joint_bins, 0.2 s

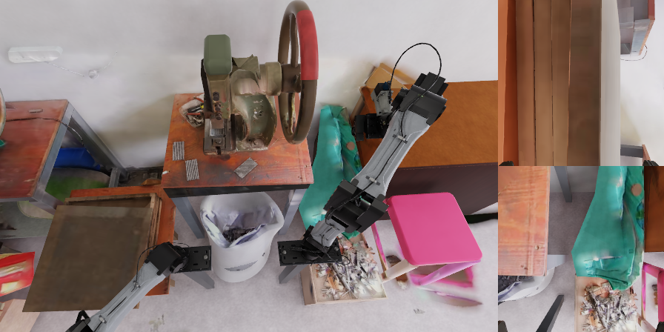R joints -41 89 110 -89 -18 -36, 268 -382 314, 47 0 -88, -1 -100 -1, 92. L joints 138 175 113 -82 66 63, -149 559 -128, 85 47 -24, 27 1 96, 79. Camera -175 2 919, 50 -3 -87, -6 -100 0

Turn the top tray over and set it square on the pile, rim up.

128 128 128 128 128 128 255 128 129 129 127 129 130 220
